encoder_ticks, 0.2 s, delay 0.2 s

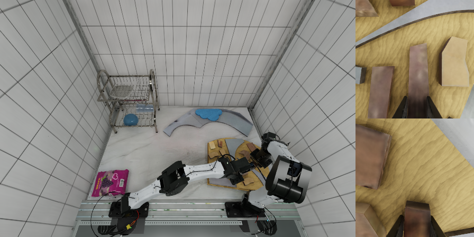R joints -26 89 54 -52 3 31, 233 -426 43, 2 -9 -100, -84 -55 3, 29. L joints -75 143 127 -41 -1 -1, 161 -288 46, 15 -50 -85, -96 -29 0, 25. Camera -115 49 892, 64 0 -77, 0 -100 0
1749,3056,2660,1458,2084,2399,29,1194,3678,3491,1578,2035,2034,25

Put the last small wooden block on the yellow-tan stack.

1744,3042,2663,1489,2089,2392,50,1194,3678,3492,1578,2035,2034,46
